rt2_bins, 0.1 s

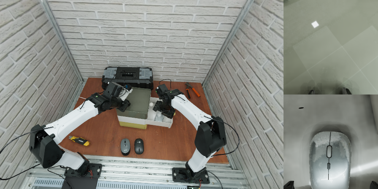R 325 -150 141, 20 4 -98, -41 -91 -12, 77. L 335 81 223, 54 -38 -75, -58 -82 0, 31. Camera -123 -25 859, 64 2 -77, 4 -100 1

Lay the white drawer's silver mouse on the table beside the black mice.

0 130 128 122 128 128 128 35 128 128 128 128 128 128 171
